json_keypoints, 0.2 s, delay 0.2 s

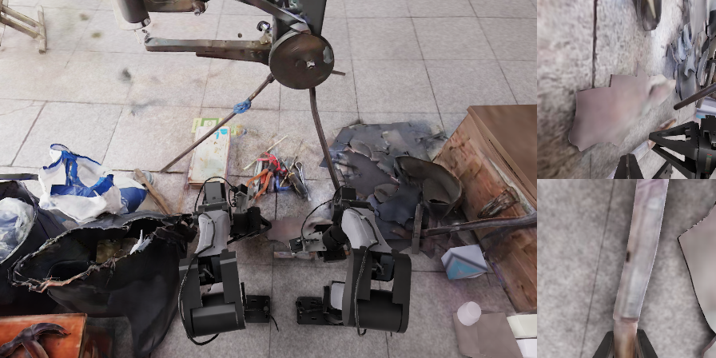R 152 -95 21, -7 30 -95, 98 22 -1, 17. L 213 49 71, 26 -72 -64, 5 -65 76, 0. Camera -154 39 933, 52 1 -86, 3 -100 0
{"right": {"points": [160.5, -130.8, 135.0, 133.7, -99.1, 20.9, 169.9, -91.1, 20.7]}, "left": {"points": [182.5, 136.0, 148.3, 214.0, 42.7, 79.0, 212.9, 55.8, 63.9]}}

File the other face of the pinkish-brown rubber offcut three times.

{"right": {"points": [159.6, -133.0, 177.7, 147.7, -100.3, 62.4, 167.7, -101.2, 61.9]}, "left": {"points": [182.0, 134.5, 141.9, 213.5, 41.3, 72.5, 212.5, 54.4, 57.4]}}
